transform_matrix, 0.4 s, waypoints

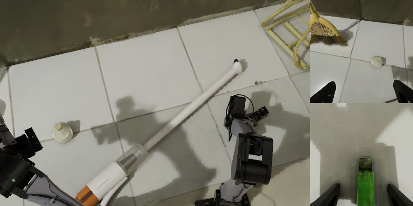R 288 -396 14, 16 -55 -82, -96 -27 0, 75. L 241 400 369, 70 23 -67, 32 -95 0, 92. Camera -104 52 1204, 43 -7 -90, -16 -99 0
right matrix: 0.222 -0.962 0.160 0.288 -0.786 -0.274 -0.555 -0.396 0.577 -0.002 -0.816 0.014; gripper: 0.075
left matrix: 0.640 0.315 0.701 0.241 0.212 -0.949 0.233 0.400 0.739 0.000 -0.674 0.369; gripper: 0.092

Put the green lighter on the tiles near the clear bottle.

right matrix: 0.236 -0.961 0.145 0.284 -0.789 -0.276 -0.549 -0.396 0.568 0.015 -0.823 0.001; gripper: 0.069
left matrix: 0.640 0.315 0.701 0.241 0.212 -0.949 0.233 0.400 0.739 -0.001 -0.674 0.369
